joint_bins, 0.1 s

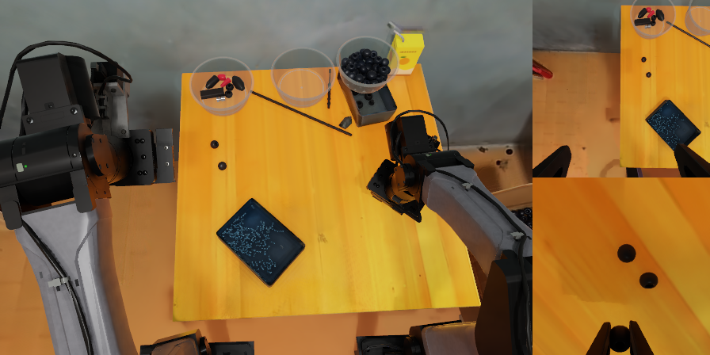R joints 5 88 52 -40 6 42, 301 -185 55, 24 -7 -97, -60 -80 -9, 17. L joints 12 76 100 -84 6 10, 275 246 317, 48 2 -88, 2 -100 -1, 92. Camera 8 59 834, 40 0 -92, -4 -100 -2

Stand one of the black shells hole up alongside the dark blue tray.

149 136 133 124 130 149 36 128 128 128 128 128 128 255
